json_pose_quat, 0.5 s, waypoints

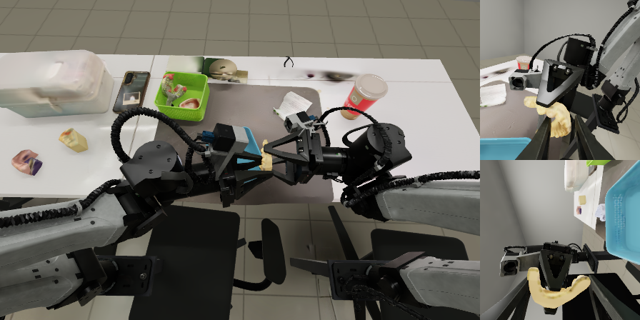R 226 -46 175, 4 100 0, -6 0 -100, 72. L 200 -36 188, 23 -97 -7, -94 -24 24, 30. Camera 59 8 546, 40 0 -92, 2 -100 1
{"right": {"position": [0.226, -0.046, 0.175], "rotation": [0.708, -0.705, 0.035, 0.006], "gripper": 0.072}, "left": {"position": [0.200, -0.036, 0.188], "rotation": [0.483, 0.625, -0.383, 0.480], "gripper": 0.030}}

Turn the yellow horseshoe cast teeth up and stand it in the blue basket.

{"right": {"rotation": [0.706, -0.707, 0.035, 0.000], "gripper": 0.067}, "left": {"position": [0.202, -0.035, 0.188], "rotation": [0.483, 0.627, -0.380, 0.479], "gripper": 0.011}}
